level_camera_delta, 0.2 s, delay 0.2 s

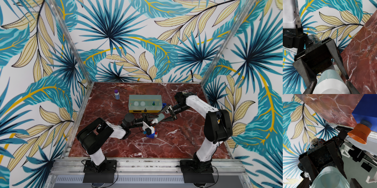R 138 703 366, -89 35 -29, 44 53 -72, 55. L 109 697 342, 99 -4 16, 12 87 -48, 40. Camera 889, 1 78 62, 100 -1 0

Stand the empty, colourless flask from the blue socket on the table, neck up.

R552483517506509493501 L519511502485499517489
